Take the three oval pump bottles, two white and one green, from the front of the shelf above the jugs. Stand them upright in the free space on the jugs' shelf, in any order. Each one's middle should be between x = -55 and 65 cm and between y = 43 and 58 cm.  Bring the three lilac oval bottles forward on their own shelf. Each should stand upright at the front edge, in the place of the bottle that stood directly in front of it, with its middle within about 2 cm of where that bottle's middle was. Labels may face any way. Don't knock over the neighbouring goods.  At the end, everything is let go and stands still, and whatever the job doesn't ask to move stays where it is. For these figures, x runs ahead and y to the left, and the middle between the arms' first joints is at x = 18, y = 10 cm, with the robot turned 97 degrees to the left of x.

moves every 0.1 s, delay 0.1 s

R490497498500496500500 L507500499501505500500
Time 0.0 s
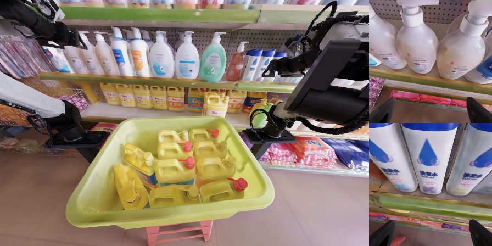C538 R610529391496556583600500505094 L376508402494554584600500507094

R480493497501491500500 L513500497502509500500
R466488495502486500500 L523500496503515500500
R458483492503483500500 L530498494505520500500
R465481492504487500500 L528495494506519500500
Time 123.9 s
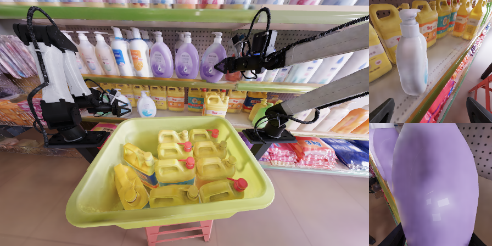C538 R547523412430520569570502571062 L411588409580529553556498417094

R501491502504501501490
R501491502504501501490
R501491503504501501490
R501491503504501501490
R501491503504501501490
R501491502503501501490
R501491502503501501490
R501491502503501501490
R503491504503501501490
R505491505503501501490
R505491505503501501533
R503491503503500501533
R503493504503501501528
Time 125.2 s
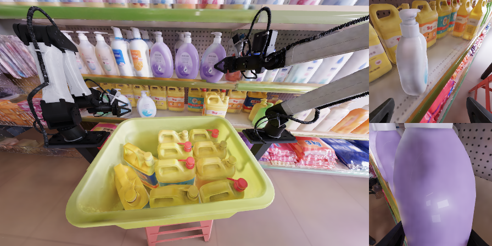C538 R547523412429519568570502572066 L411588409580529553556498417094

R504523504492502495500
R504548508484503491500
R505548509484504491500
R505548509484504491500
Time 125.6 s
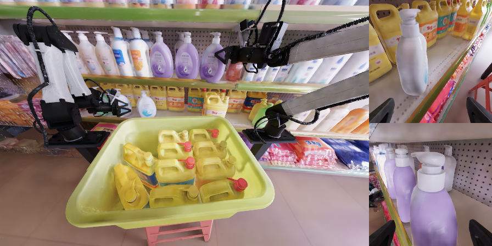C538 R546509411427501568568496573094 L411588409580529553556498417094

R505546506485503491500
R504542503486502492500
R512537492487504493500
R519532484487506493500
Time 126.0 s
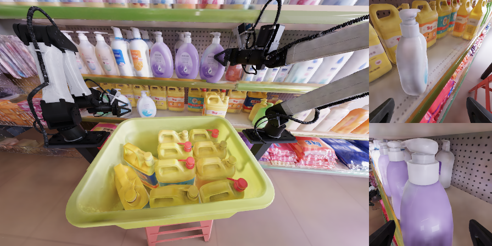C538 R547513413428505569569497572094 L411588409580529553556498417094

R525523478489508494500
R525515478491508496500
R522520482490507495500
R516528487488505494500
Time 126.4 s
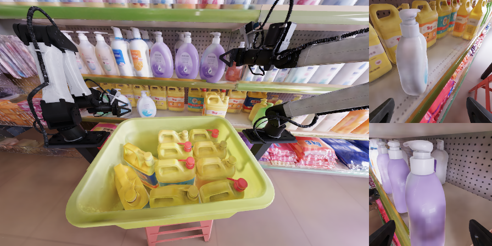C538 R553511407433504574574497567094 L411588409580529553556498417094

R513531490487504494500
R512529490488504495500
R511526490489504495500
R510524491490503496500
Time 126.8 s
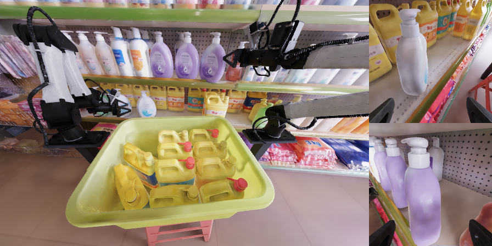C538 R557512404436506577577497564094 L411588409580529553556498417094

R509523491490503496500
R509523491490502496500
R508523492490502496500
R505523494490501496500
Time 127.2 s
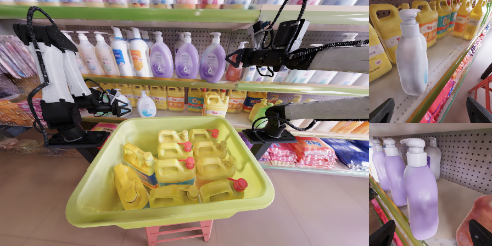C538 R559512402438507578578498562094 L411588409580529553556498417094

R503524495490501495500
R502523496491501496500
R502521496491500496500
R502520496492500496500
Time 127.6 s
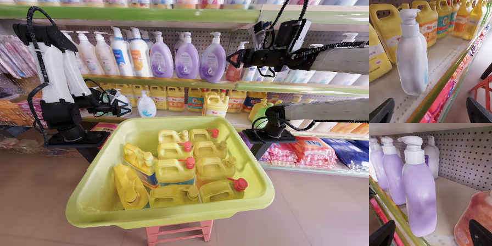C538 R560513402439508579579498561094 L411588409580529553556498417094

R501519496492500496500
R500515496494499497500
R500512498495500498500
R500508499497500499500
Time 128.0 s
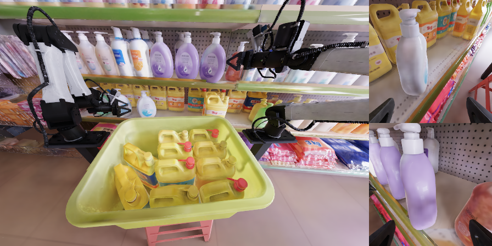C538 R561516401440514579579499561094 L411588409580529553556498417094

R500504499
hold
hold
R499498500
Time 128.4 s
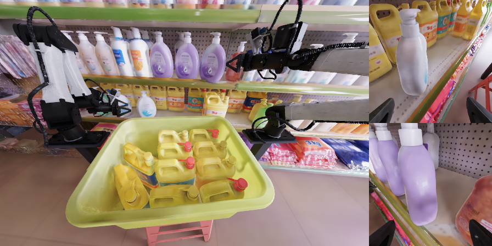C538 R561518401440516578580500561094 L411588409580529553556498417094

R499498500
R499498500
R499498500
R499498500
R499498500
R499498500
R500498500
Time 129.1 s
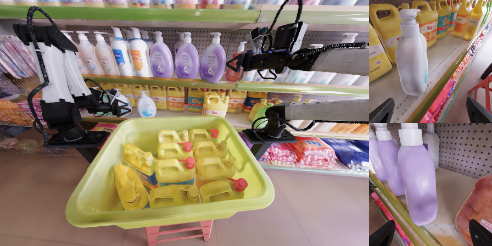C538 R561518401440516578580500561094 L411588409580529553556498417094

R500498500
R500498500
R500498501
R500498501
R500497500
R500497500
R500498500
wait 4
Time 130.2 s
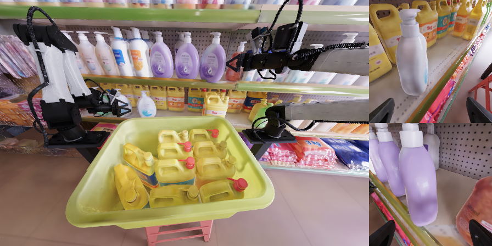C538 R561518401440516579579500561094 L411588409580529553556498417094

hold
hold
hold
hold
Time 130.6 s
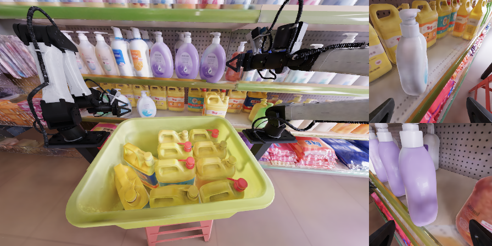C538 R561518401440516579579500561094 L411588409580529553556498417094

done
